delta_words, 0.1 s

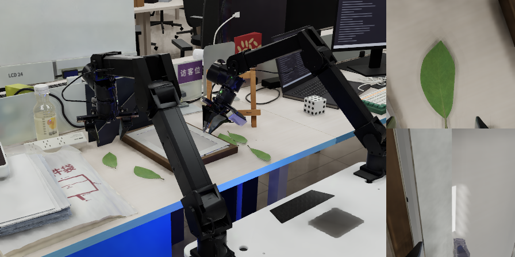R 45 581 1381, -47 82 -33, -64 -58 -51, 24. L -242 544 1231, -6 97 25, 96 -1 27, 60. Camera 627, 0 39 92, 100 0 0

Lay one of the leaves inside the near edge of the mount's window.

R right 11 up 19 away 3 tipright 1 open 6 L down 1 near 1 tipaway 0 close 1
